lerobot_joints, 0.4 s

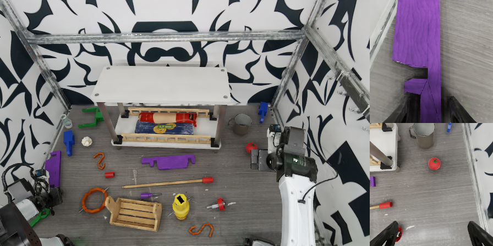R joints -17 62 65 -58 -6 -9, 271 -363 227, 57 -6 -82, -10 -100 1, 92. L joints 40 75 21 -1 15 19, 238 454 14, 56 18 -81, 30 -95 0, 49. Camera -110 -83 889, 63 0 -77, -1 -100 -1
{"right_j1.pos": -16.8, "right_j2.pos": 62.0, "right_j3.pos": 65.1, "right_j4.pos": -58.2, "right_j5.pos": -6.0, "right_j6.pos": -8.8, "right_grip.pos": 98, "left_j1.pos": 39.7, "left_j2.pos": 74.7, "left_j3.pos": 20.9, "left_j4.pos": -1.0, "left_j5.pos": 14.8, "left_j6.pos": 18.9, "left_grip.pos": 53}

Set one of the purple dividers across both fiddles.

{"right_j1.pos": -16.8, "right_j2.pos": 62.0, "right_j3.pos": 65.1, "right_j4.pos": -58.2, "right_j5.pos": -6.0, "right_j6.pos": -8.8, "right_grip.pos": 99, "left_j1.pos": 39.7, "left_j2.pos": 74.7, "left_j3.pos": 20.9, "left_j4.pos": -1.0, "left_j5.pos": 14.8, "left_j6.pos": 18.9, "left_grip.pos": 0}
